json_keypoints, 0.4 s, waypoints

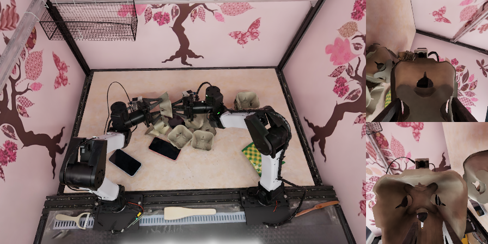R 358 68 177, 4 100 -7, -29 -6 -96, 28. L 363 121 184, 50 -86 -10, 27 5 96, 61. Camera -126 47 917, 49 -2 -87, -4 -100 0
{"right": {"points": [353.0, -52.1, 186.0, 364.5, 68.9, 200.6, 350.5, 66.1, 154.3]}, "left": {"points": [303.4, 224.2, 196.1, 374.3, 122.9, 223.5, 352.3, 119.0, 145.2]}}

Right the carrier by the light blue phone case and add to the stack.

{"right": {"points": [362.0, -28.0, 190.5, 379.7, 92.5, 214.6, 362.6, 90.6, 153.9]}, "left": {"points": [303.3, 224.2, 195.7, 373.8, 122.8, 221.0, 352.7, 119.1, 146.6]}}
